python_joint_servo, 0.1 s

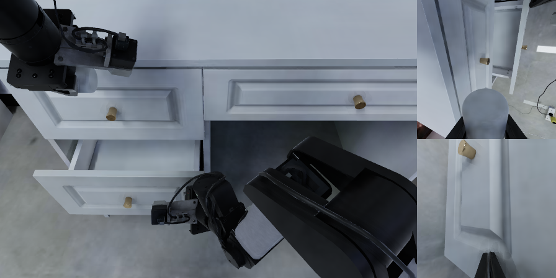R joints 40 128 45 47 1 -64, 355 67 -305, 63 50 -60, 70 -1 72, 3. L joints -2 100 116 -82 -1 88, 384 223 27, 39 2 -92, -92 0 -39, 40. Camera 48 14 321, 60 1 -80, 1 -100 0
right.servo_j([0.694, 2.227, 0.778, 0.815, 0.020, -1.114])
right.gripper.move(0.003)
left.servo_j([-0.039, 1.746, 2.022, -1.436, -0.023, 1.531])
left.gripper.move(0.040)

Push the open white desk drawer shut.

right.servo_j([0.597, 2.300, 0.921, 0.899, -0.074, -1.262])
left.gripper.move(0.000)
